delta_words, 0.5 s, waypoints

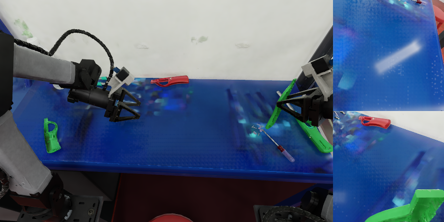R 307 391 326, -59 52 61, 78 19 59, 42. L -110 476 376, 90 42 -7, 12 -40 -91, 86. Camera 555, -2 79 61, 100 3 0

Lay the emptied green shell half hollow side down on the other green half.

R left 75 up 10 away 31 tipaway 2 ccw 8 tipleft 15 close 5 L right 23 up 13 away 24 ccw 5 tipright 8
